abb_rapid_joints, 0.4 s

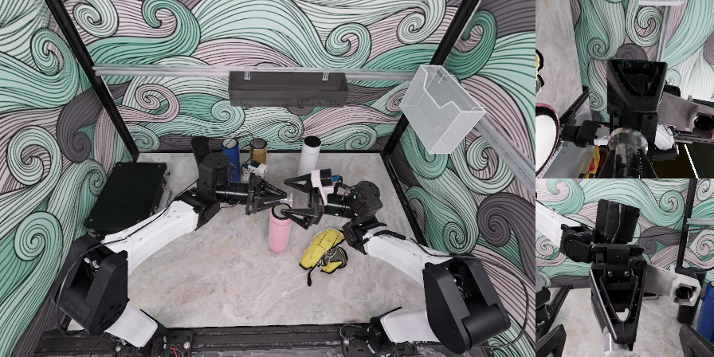R joints 19 83 40 53 -63 11, 285 -52 298, 15 98 9, 99 -15 -1, 93. L joints -31 91 64 12 61 -80, 286 -35 292, -5 -99 -12, 5 -13 99, 18. Camera -94 21 828, 64 -3 -77, -2 -100 2
T_ROB_R: MoveAbsJ [19.3,82.7,40.1,53.4,-62.9,10.9], vmax, fine, tool0;
T_ROB_R: g_MoveTo 93.4;
T_ROB_L: MoveAbsJ [-30.9,91.3,64.0,12.2,61.4,-80.1], vmax, fine, tool0;
T_ROB_L: g_MoveTo 17.8;

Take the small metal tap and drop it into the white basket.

T_ROB_R: MoveAbsJ [19.6,84.3,36.3,60.3,-62.3,13.5], vmax, fine, tool0;
T_ROB_R: g_MoveTo 90.3;
T_ROB_L: MoveAbsJ [-30.7,91.4,64.2,14.4,61.6,-79.8], vmax, fine, tool0;
T_ROB_L: g_MoveTo 0.0;
